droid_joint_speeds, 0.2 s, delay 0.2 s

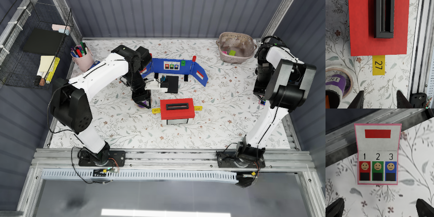R joints -14 113 85 -67 23 102, 319 -457 67, -17 -36 -92, -90 43 0, 90. L joints -32 94 81 -79 24 53, 205 98 147, -24 -33 -91, -96 -7 27, 39. Camera -196 23 840, 47 2 -88, 1 -100 -1

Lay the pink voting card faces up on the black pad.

[0.00, 0.00, 0.00, 0.00, -0.01, 0.00, 0.00, 0.02, 0.00, 0.01, -0.01, 0.00, 0.02, 0.56]
